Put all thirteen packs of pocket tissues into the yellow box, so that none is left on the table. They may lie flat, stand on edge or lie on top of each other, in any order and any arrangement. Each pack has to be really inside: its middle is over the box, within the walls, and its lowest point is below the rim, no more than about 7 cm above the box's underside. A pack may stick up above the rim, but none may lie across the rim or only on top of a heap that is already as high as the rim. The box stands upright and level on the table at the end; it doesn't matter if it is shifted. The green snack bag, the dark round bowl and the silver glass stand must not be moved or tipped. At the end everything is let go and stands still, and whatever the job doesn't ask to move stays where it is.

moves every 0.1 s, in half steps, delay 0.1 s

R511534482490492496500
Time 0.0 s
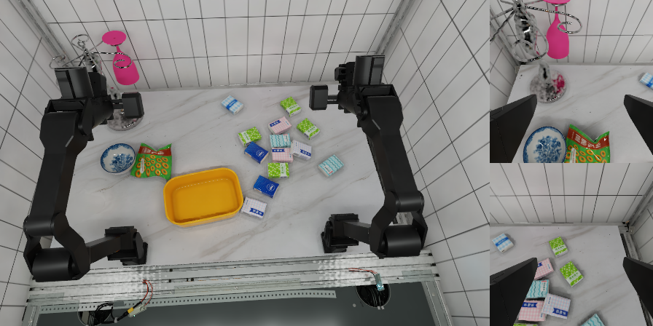C562 R561653383498563578600499504087 L408652375495562579600501506086

R520570465478484493500
R530608447461472486500
R535626440451462482500
R537638438443454477500
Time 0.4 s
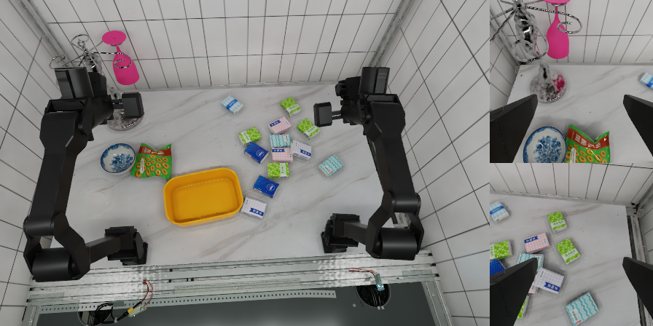C562 R567671373492580560597494522086 L408652375495562579600501506086

R537638440439454477500
R530632447445460479500
R528626455453464482500
R517598471469476489500
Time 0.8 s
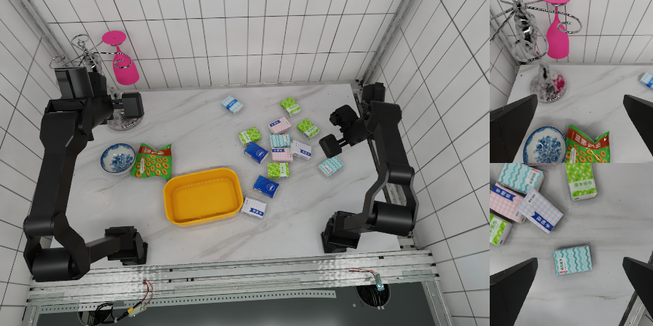C562 R573698362491597523586496551086 L408652375495562579600501506086

R511572482478484493500
R504534494490494498500
R504510498
hold
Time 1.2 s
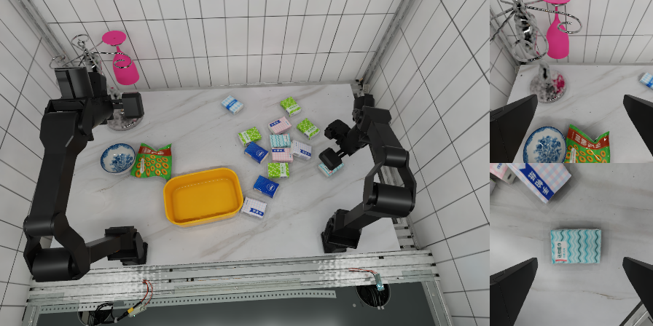C562 R574707360493599513581499558086 L408652375495562579600501506086

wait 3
R498530502
R496558502502498500500
R496574500
R496570502
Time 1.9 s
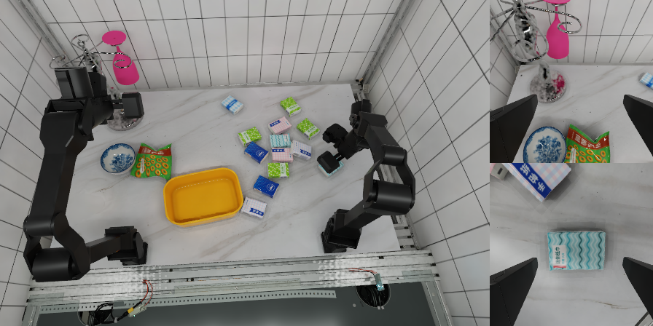C562 R574716360493599514581498558086 L408652375495562579600501506086

R498554502
R500538502
R500522500498498500495
R500512498498500500495
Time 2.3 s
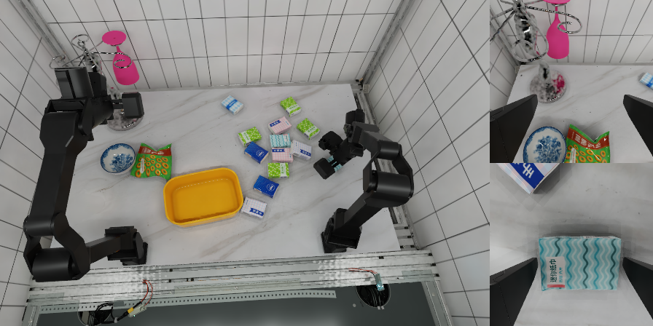C562 R574724361492599513581498559082 L408652375495562579600501506086

R500504498500500500492
R498502500500500500492
R498500500500500500492
R500500500500500500492
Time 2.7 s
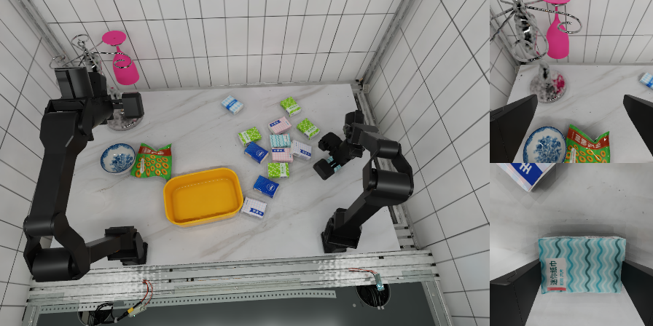C562 R574725360492599513581498559070 L408652375495562579600501506086

R500500498500500500495
R500500498500500500492
R500500500500500500495
R500500500500500500495
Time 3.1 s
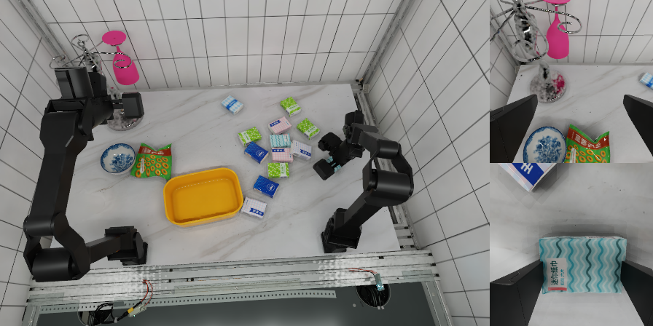C562 R574725360492599513581498559066 L408652375495562579600501506086

R500500500500500500506
R500466500
R500430498
R476400493500504500500
R451392484500508502500
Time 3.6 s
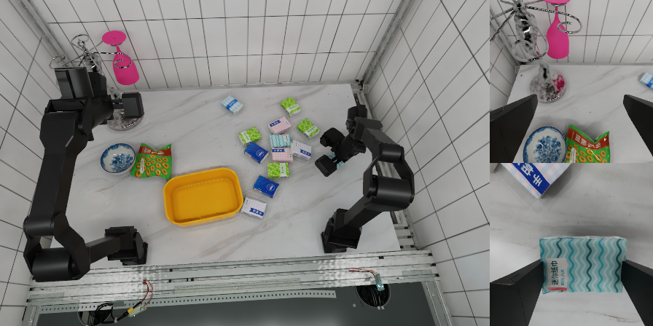C562 R572713360493599513581498559066 L408652375495562579600501506086

R409424478500510502500
R377464472500512502500
R361486470500514502500
R363488470500514502500
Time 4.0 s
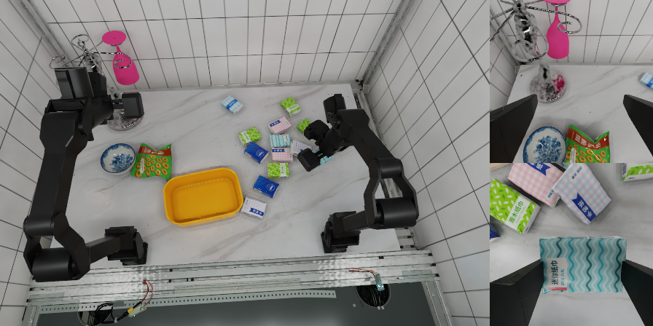C562 R550703355493599514585499552066 L408652375495562579600501506086

R363488470498514504500
R363488472498516504500
R363488472498516502500
R363488472500516502500
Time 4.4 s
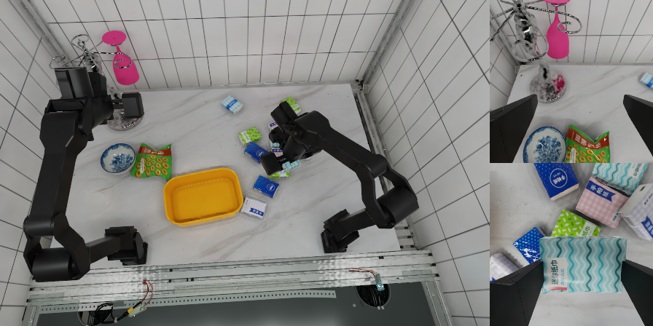C562 R523700350493599514590500543066 L408652375495562579600501506086

R363488470500516502500
R363488470498516502500
R363490470498516500500
R361492472498516500500
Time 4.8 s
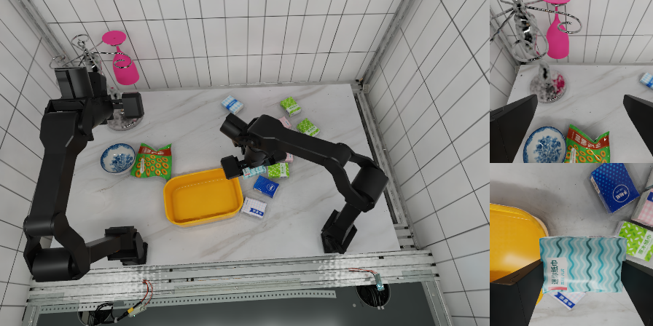C562 R495698344495599514594501533066 L408652375495562579600501506086

R361492472500514502500
R363490470500514502500
R373490472498512500500
R383492475498510500500
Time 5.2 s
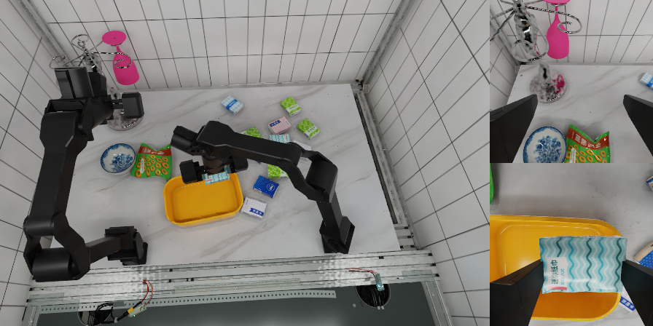C562 R467697338496599514597501524066 L408652375495562579600501506086

R411494482500506504500
R433496487504504510500
R468498495502502506500
R490500500
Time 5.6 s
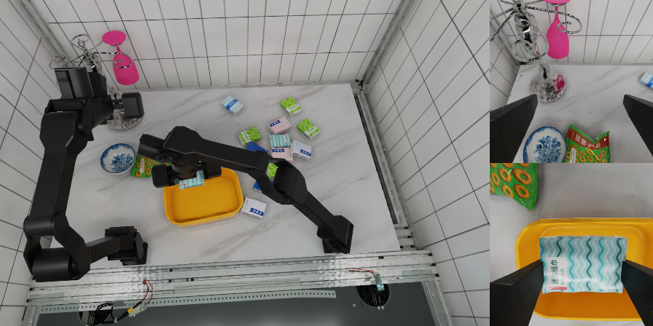C562 R453697335493599515598504521066 L408652375495562579600501506086

hold
hold
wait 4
R488526489
R479550483500500496500
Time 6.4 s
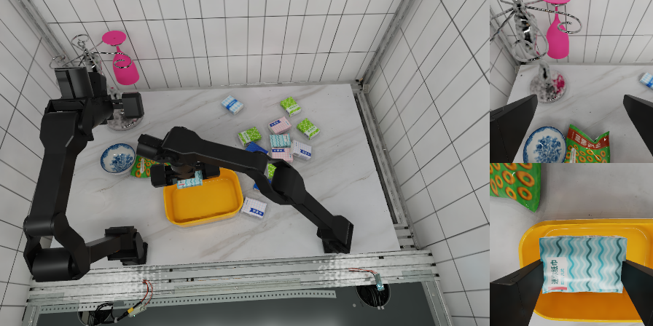C562 R453698335493599515598504521066 L408652375495562579600501506086

R483580487498498494500
R490590496498498494500
R496586502
R496572500
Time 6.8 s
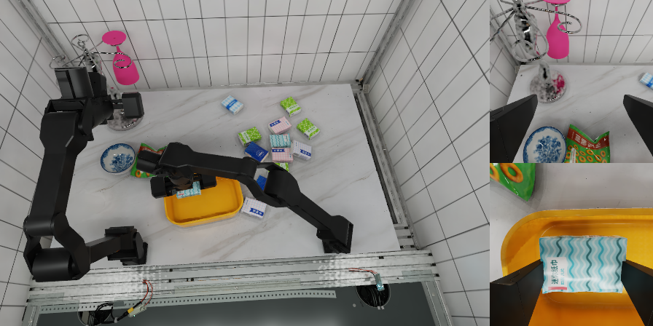C562 R451715333497599514598500521066 L408652375495562579600501506086

R498550500
R500538502
R500520502500500500515
R500510500500500500515
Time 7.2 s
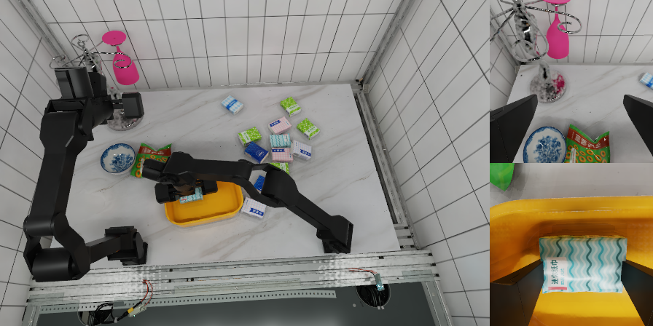C562 R451723333497599514598500521072 L408652375495562579600501506086

R500502500500500500509
hold
hold
hold
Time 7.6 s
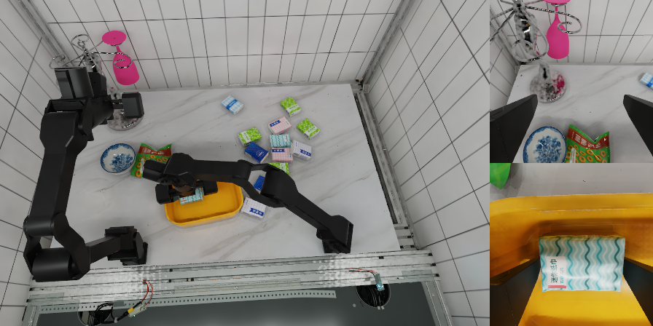C562 R451724333497599514598500521080 L408652375495562579600501506086

hold
R500464500
R502432500
R521402517500498500506
R538392536500498498506
R565430571500496500500
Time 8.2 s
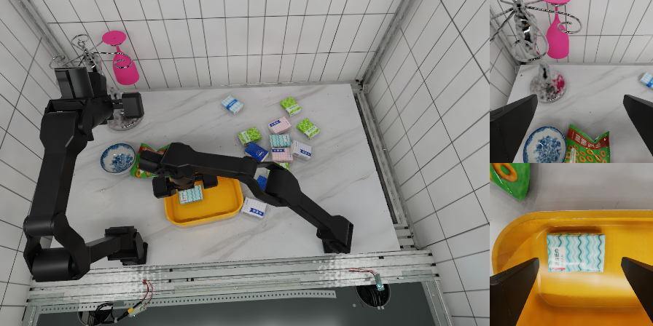C562 R454706337496599514597500522086 L408652375495562579600501506086

R584474592502492500500
R595504605502490498500
R591502602502488498500
R593502602500488498500
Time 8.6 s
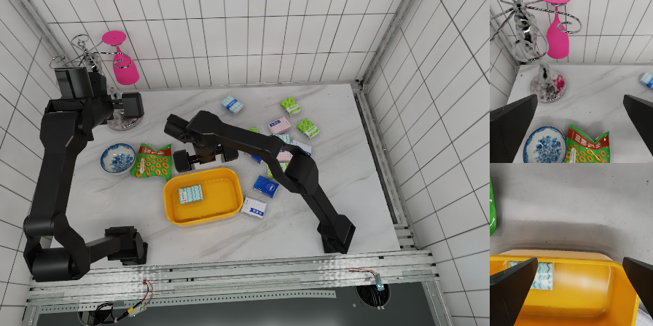C562 R471703356496599515596500528086 L408652375495562579600501506086

R591502602500486500500
R591506602500486500500
R591508604502488498500
R586518594502490498500
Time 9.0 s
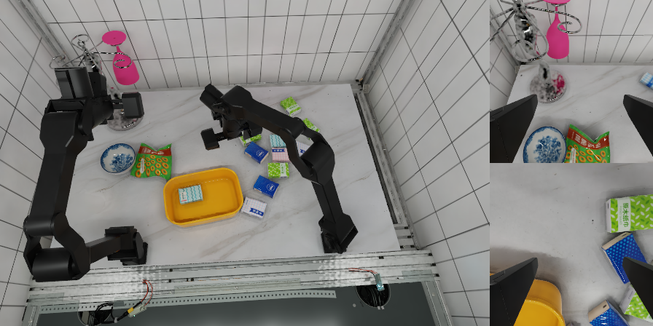C562 R490703377495599514593500537086 L408652375495562579600501506086

R576526586500490498500
R553532561500492498500
R534534540
R511522515
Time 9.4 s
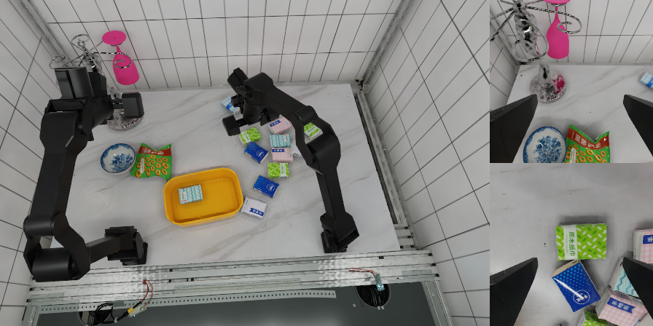C562 R502709390495599514591499541086 L408652375495562579600501506086

R506510504
hold
hold
hold
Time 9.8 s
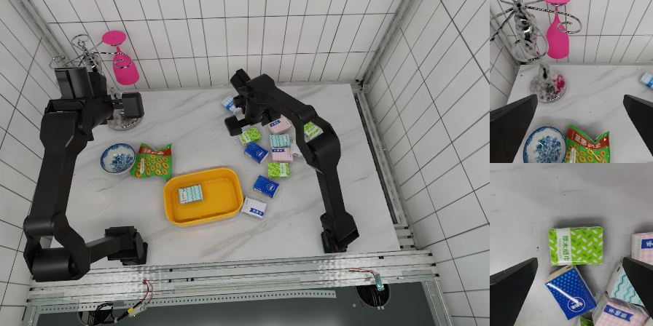C562 R503710391495599514591499541086 L408652375495562579600501506086

hold
R496522506500496500500
R492546510
R494558508498494500500
R496556504
R498544502
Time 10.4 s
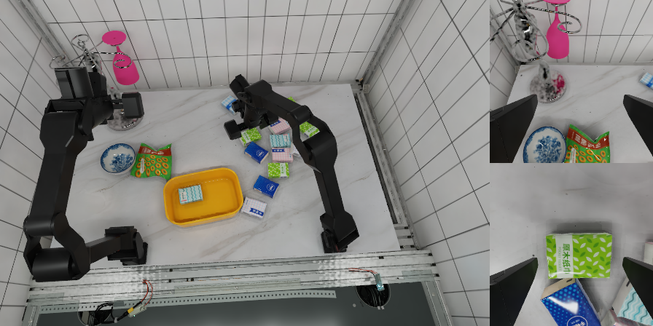C562 R501720392494599513589500545086 L408652375495562579600501506086

R500532502
R500516500500500500495
R498508500500500500495
R498504500500500500492
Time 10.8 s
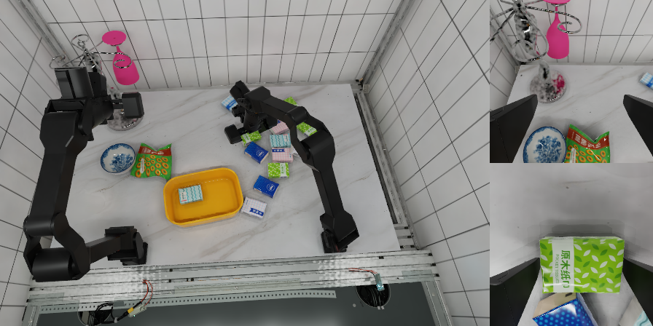C562 R501724392494599513589499545080 L408652375495562579600501506086

R500502500500500500492
R500500500500500500492
R500500500500500500492
R500500500500500500492
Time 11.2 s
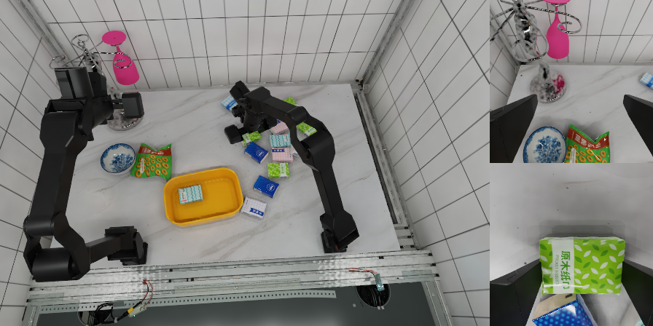C562 R501724392494599513589500545065 L408652375495562579600501506086

R500502500500500500492
R500500498500500500495
R500500498500500500492
R500500500500500500495
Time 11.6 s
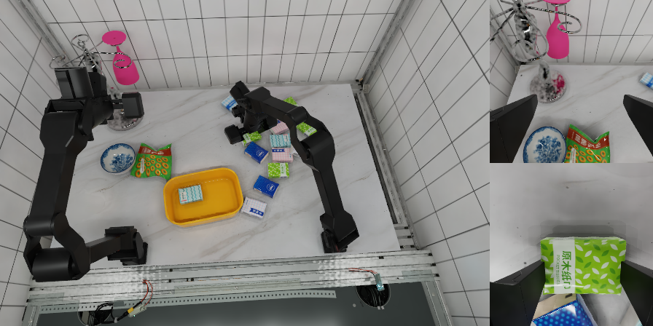C562 R501724392494599513589500545063 L408652375495562579600501506086

R502500500500500500495
R500500500500500500506
R500462496
R498424492
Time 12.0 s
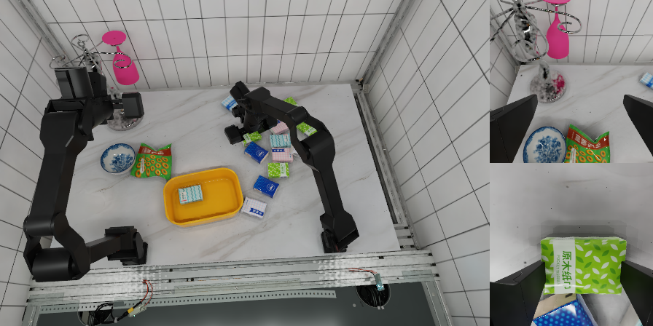C562 R501722392494599514589500545063 L408652375495562579600501506086

R476406453500506500500
R458410414500512500500
R439432383500516502500
R438450375498518502500
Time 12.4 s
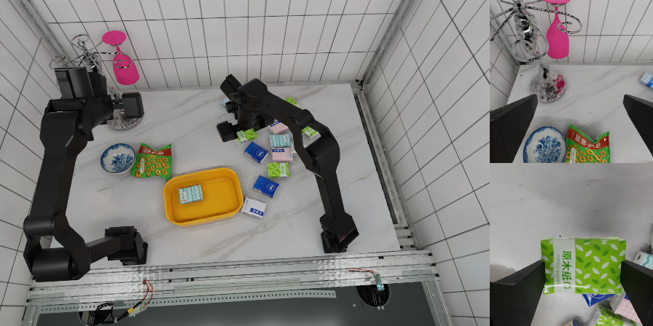C562 R494704377494599514592500539063 L408652375495562579600501506086

R436472371498518500500
R432484369498518500500
R436498375498516502500
R439506383498516502500
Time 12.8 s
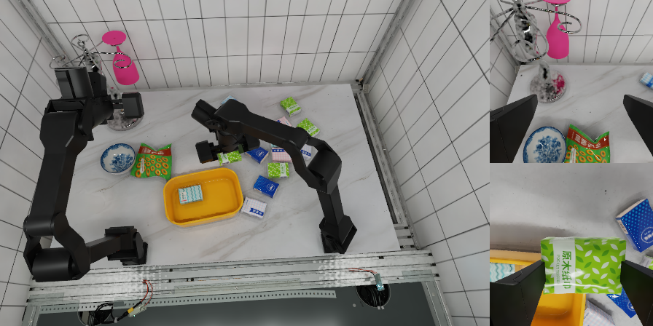C562 R480700351496599514596500527063 L408652375495562579600501506086

R454508412500510500500
R467506436500506500500
R485504471
R494502492
